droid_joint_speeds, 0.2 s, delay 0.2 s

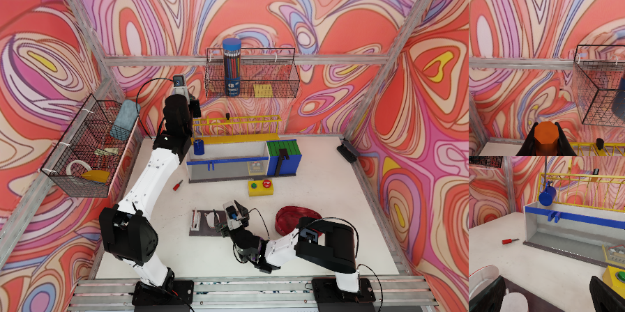R joints 74 115 45 66 50 0, 250 95 144, 91 40 -5, 41 -91 6, 82. L joints -15 95 95 1 -19 0, 524 226 450, 100 8 1, 8 -100 0, 17. Camera -118 65 891, 64 -1 -77, -1 -100 0

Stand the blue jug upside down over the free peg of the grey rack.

[-0.11, 0.38, 0.67, -0.15, 0.02, -0.13, 0.10, -0.17, -0.32, -0.32, -0.01, -0.24, 0.02, 1.00]
